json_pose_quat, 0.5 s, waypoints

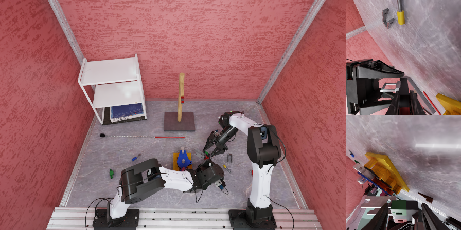R 302 -138 74, -40 62 -68, -31 -79 -53, 49. L 247 -133 79, 77 -37 -52, -24 59 -77, 14. Camera -116 57 901, 63 0 -77, 1 -100 1
{"right": {"position": [0.302, -0.138, 0.074], "rotation": [0.316, -0.911, 0.086, 0.251], "gripper": 0.049}, "left": {"position": [0.247, -0.133, 0.079], "rotation": [0.346, -0.292, 0.821, -0.348], "gripper": 0.014}}

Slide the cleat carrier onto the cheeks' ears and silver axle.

{"right": {"position": [0.313, -0.194, 0.102], "rotation": [0.308, -0.928, 0.091, 0.189], "gripper": 0.048}, "left": {"position": [0.248, -0.134, 0.087], "rotation": [0.325, -0.306, 0.827, -0.343], "gripper": 0.000}}
